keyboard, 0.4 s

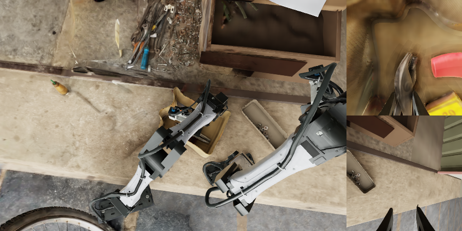R 406 575 190, 56 70 43, 77 -63 2, 30. L 62 946 218, -30 95 -6, 37 17 91, 22. Camera 972, 0 96 28, 100 0 0

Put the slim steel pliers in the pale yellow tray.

R> x1 L> d4 r24 w11 i2 l3 z13
